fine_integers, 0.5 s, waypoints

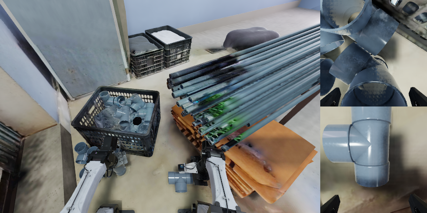R 179 -210 101, 2 23 -97, 100 -2 1, 94. L 241 222 123, 27 11 -96, 36 -93 0, 91. Camera -49 -46 888, 68 1 -73, -2 -100 -3
17934,-20993,10113,-21264,-20848,-2628,9390,24101,22185,12292,-30035,-5559,-4483,9138

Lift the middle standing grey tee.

17934,-20993,10113,-21235,-20907,-2592,9452,24101,22185,12492,-30087,-5529,-4496,5435
